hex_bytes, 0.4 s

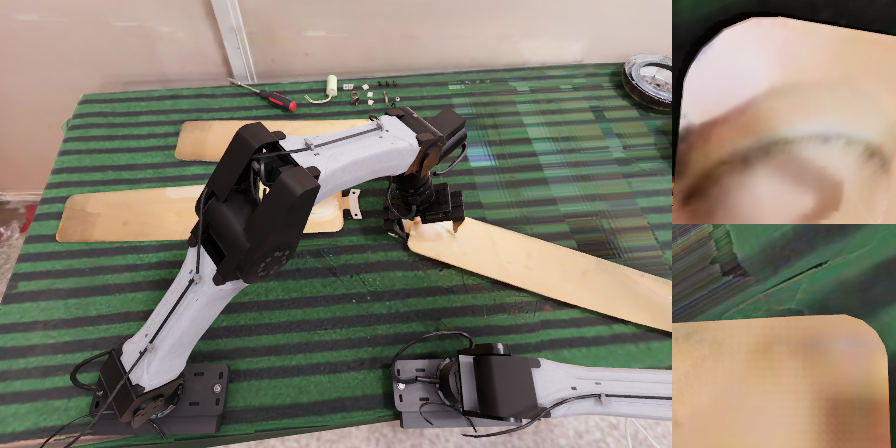R 676 558 93, -5 69 72, 91 33 -25, 94. L 186 551 275, 40 89 -21, 90 -42 -6, 95. Camera 587, 1 89 46, 100 -1 0

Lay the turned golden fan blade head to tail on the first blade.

7D57F981681A7DD81C0067C590A8547A9807820000
